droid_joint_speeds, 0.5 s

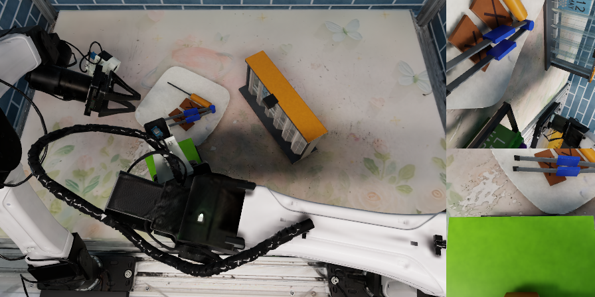R joints 79 103 91 -51 31 46, 170 96 200, 58 27 -77, 41 -91 -1, 20. L joints 11 118 88 -76 58 9, 358 228 133, -1 -86 -51, 19 -50 84, 39. Camera 14 -2 709, 38 3 -93, 3 -100 -3

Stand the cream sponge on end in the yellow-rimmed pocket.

[0.00, 0.00, 0.00, 0.00, 0.00, 0.00, 1.00, -0.03, -0.10, -0.21, -0.11, -0.18, 0.75, 0.56]
